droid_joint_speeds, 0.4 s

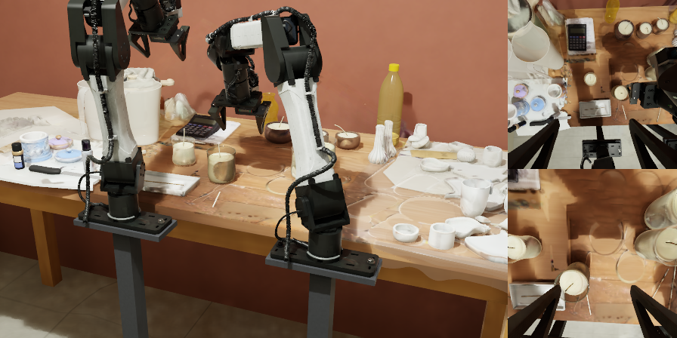R joints 47 116 105 -66 13 43, 328 79 138, 31 1 -95, 5 -100 1, 93. L joints 12 77 99 -84 7 12, 278 258 316, 48 -2 -88, -4 -100 1, 94. Camera -957 -442 602, 86 33 -38, 36 -93 0

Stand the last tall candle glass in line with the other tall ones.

[0.08, 0.06, 0.07, -0.01, 0.00, -0.02, 0.00, 0.00, 0.00, 0.00, 0.00, 0.00, 0.00, 0.00]
